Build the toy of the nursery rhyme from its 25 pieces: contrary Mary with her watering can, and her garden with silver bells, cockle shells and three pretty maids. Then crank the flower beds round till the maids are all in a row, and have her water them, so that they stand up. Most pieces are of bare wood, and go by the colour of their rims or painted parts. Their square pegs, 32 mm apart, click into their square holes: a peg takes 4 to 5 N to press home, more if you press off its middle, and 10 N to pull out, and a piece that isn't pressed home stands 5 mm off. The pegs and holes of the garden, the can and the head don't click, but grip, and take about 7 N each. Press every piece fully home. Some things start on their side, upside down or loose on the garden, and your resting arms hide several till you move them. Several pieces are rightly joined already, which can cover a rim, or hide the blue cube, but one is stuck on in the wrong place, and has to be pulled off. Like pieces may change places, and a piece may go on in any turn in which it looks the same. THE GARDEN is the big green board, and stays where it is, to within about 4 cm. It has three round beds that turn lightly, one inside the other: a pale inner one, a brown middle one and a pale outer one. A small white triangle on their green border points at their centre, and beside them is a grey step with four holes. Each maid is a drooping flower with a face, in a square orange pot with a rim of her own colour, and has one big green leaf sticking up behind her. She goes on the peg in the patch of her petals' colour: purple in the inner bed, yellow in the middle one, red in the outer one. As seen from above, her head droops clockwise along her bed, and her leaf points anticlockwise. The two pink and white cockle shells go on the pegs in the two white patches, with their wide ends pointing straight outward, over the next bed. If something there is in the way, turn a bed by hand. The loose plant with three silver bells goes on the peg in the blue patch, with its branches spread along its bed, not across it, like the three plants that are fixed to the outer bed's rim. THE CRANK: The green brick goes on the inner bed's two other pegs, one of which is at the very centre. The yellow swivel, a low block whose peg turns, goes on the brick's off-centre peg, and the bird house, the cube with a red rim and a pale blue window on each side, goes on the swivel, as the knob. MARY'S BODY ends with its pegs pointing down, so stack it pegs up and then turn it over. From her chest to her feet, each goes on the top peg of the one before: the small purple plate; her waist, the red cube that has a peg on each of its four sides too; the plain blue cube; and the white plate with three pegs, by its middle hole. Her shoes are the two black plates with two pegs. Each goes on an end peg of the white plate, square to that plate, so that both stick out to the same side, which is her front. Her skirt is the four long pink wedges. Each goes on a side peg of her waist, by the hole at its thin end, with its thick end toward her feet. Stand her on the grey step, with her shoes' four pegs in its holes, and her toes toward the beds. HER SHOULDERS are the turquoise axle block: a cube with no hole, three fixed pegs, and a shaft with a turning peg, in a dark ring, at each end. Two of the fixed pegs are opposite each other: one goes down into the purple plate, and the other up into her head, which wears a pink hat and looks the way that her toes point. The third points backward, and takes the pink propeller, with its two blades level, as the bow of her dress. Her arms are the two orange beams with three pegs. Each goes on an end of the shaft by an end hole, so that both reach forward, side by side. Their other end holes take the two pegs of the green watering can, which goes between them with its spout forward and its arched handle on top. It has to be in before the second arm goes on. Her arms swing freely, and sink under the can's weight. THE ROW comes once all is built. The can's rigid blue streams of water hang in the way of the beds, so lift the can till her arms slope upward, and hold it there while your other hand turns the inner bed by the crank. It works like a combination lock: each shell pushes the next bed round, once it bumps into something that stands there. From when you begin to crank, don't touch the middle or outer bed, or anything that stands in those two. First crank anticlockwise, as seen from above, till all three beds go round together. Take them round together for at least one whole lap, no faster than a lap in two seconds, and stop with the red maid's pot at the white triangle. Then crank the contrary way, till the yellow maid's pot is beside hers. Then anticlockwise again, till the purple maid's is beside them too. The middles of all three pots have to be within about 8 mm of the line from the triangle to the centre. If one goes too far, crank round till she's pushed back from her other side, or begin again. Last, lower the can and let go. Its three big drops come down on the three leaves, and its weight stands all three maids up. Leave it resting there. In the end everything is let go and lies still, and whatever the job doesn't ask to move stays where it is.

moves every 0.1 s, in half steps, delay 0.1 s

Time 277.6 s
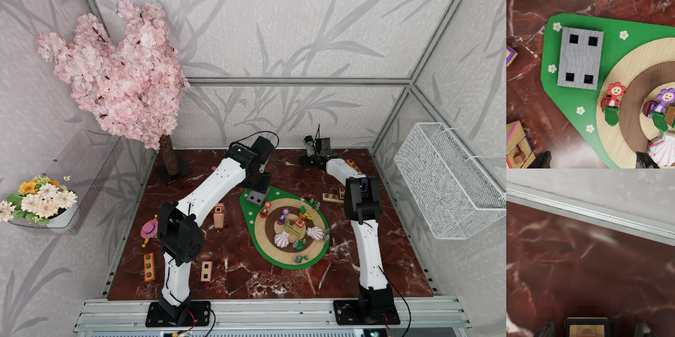C550 R565716449477568570595500532054 L505676375514594532594497466055

R496520498494502499500
R496518495493502498500
R498518494494502499500
R498518494494502499500
R498518494494502499500
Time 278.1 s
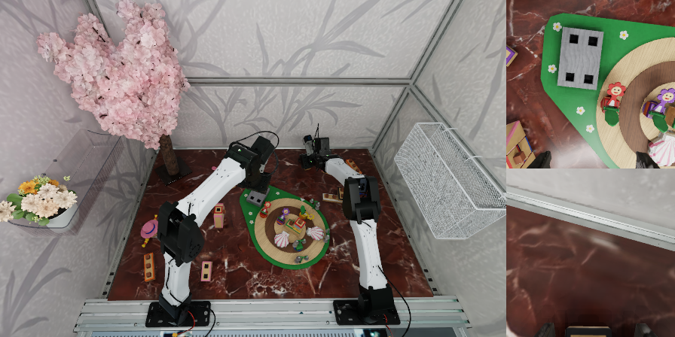C550 R565716449476568570595500532054 L505676375514594532594497466055

R498520494494502499500
R498520494494502499500
R498520494494502499500
R498518494494502499500
R498520494494502499500
R498518494494502499500
R499516496494502499500
R501516494494502499500
R501514494
